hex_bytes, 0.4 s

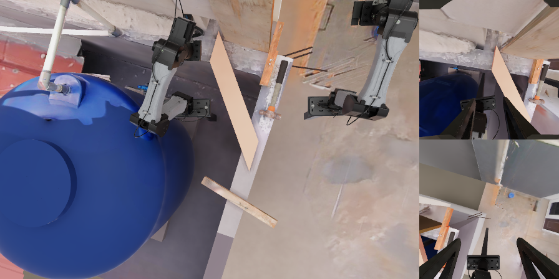R 347 1087 396, -1 88 47, 100 1 0, 92. L -236 1144 310, 8 96 28, 99 -5 -11, 47. Camera 1400, -15 99 -1, 99 15 0

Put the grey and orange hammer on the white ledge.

8008008008008008000006DF9D88BA7BF74485D812
